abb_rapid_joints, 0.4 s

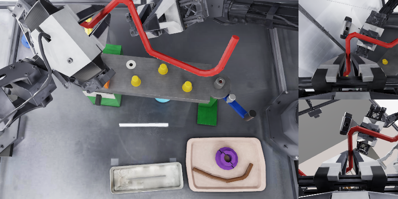R joints -32 18 8 125 103 -73, 84 -10 418, -65 44 61, 10 85 -51, 10. L joints -15 -8 0 68 76 -42, 95 54 433, 81 -49 -33, -59 -61 -52, 9. Camera -151 -22 794, 29 1 -96, 0 -100 -1
T_ROB_R: MoveAbsJ [-32.0,18.4,7.7,125.0,102.7,-72.7], vmax, fine, tool0;
T_ROB_R: g_MoveTo 9.5;
T_ROB_L: MoveAbsJ [-14.6,-8.4,-0.2,68.5,75.8,-42.2], vmax, fine, tool0;
T_ROB_L: g_MoveTo 9.4;

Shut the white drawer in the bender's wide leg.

T_ROB_R: MoveAbsJ [-31.9,18.2,7.8,125.2,102.6,-72.7], vmax, fine, tool0;
T_ROB_R: g_MoveTo 28.5;
T_ROB_L: MoveAbsJ [-14.7,-8.2,-0.5,68.5,75.9,-42.1], vmax, fine, tool0;
T_ROB_L: g_MoveTo 0.0;
